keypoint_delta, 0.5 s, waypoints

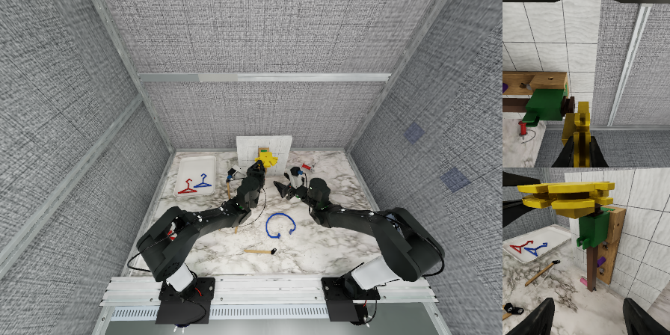R 135 619 448, -65 17 74, 75 0 66, 67. L 36 538 468, 22 -2 98, -2 -100 -1, 14. Camera 796, 0 77 64, 100 0 0

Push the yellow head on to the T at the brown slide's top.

R500499500497500497504499503 L496505506502514499501486499
